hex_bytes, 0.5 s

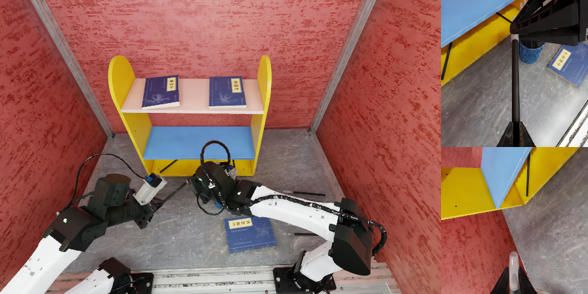R -103 612 390, -62 52 59, 38 86 -35, 10. L -194 610 303, 50 69 52, 73 0 -69, 7. Camera 855, 0 75 66, 100 0 0

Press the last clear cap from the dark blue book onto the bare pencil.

76E8018098138117E8FFF8008017FF8007FA7F2FFF
